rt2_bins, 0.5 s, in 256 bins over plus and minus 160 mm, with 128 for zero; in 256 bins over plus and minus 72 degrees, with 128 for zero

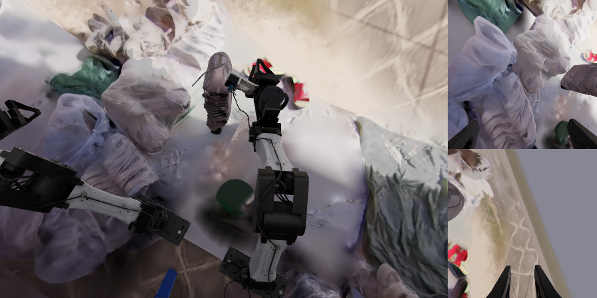R 558 106 464, 83 55 1, 20 -31 93, 27. L 69 584 492, 57 16 -81, 68 -65 35, 95. Camera 88 -26 1034, 29 15 -94, 47 -88 0

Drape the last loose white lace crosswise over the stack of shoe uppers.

0 102 71 71 138 177 113 180 128 128 128 128 128 128 0
